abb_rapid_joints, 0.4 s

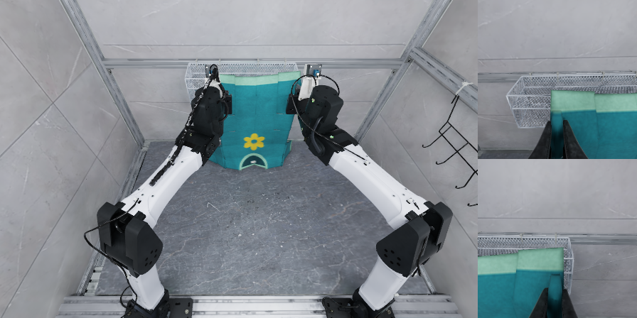R joints 26 105 104 3 25 -2, 537 -127 448, 100 1 4, 1 -100 1, 11. L joints -27 105 104 4 -26 2, 538 132 445, 100 1 3, 2 -100 -1, 12. Camera -47 64 799, 64 0 -77, 0 -100 0
T_ROB_R: MoveAbsJ [26.1,104.7,104.3,3.2,25.0,-1.8], vmax, fine, tool0;
T_ROB_R: g_MoveTo 11.5;
T_ROB_L: MoveAbsJ [-26.9,104.9,103.7,3.7,-26.3,2.2], vmax, fine, tool0;
T_ROB_L: g_MoveTo 11.6;

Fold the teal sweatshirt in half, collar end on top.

T_ROB_R: MoveAbsJ [27.3,101.0,101.9,-3.3,26.3,0.3], vmax, fine, tool0;
T_ROB_R: g_MoveTo 0.0;
T_ROB_L: MoveAbsJ [-27.9,101.3,101.8,-3.6,-27.0,-0.2], vmax, fine, tool0;
T_ROB_L: g_MoveTo 0.0;
